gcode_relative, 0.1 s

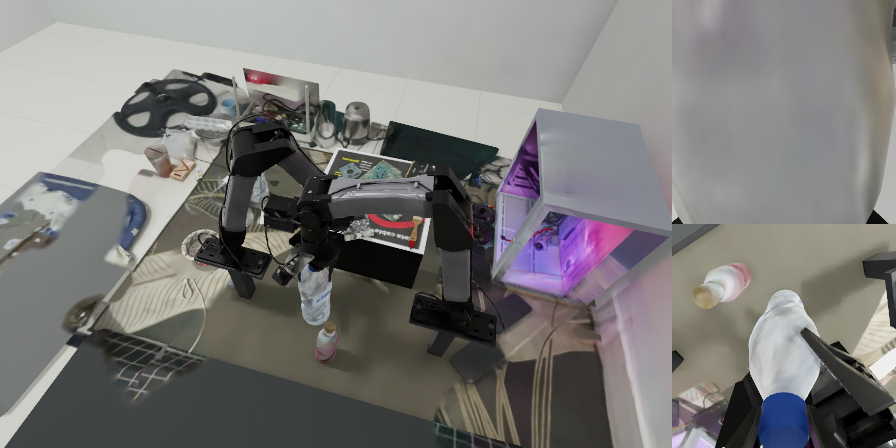R -24 50 343, 6 7 -100, 41 91 9, 31. L -23 52 279, -90 -29 -34, 31 -95 -1, 72. Camera -456 -140 1083, 60 19 -78, 30 -95 0

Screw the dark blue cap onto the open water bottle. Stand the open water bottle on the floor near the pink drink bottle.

T1 G91 G1 X-0.1 Y0.2 Z-0.3 A0.2 B0.5 C-9.0 S24.4
T2 G91 G1 X0.0 Y0.0 Z0.0 A0.0 B0.2 C0.2 S67.1
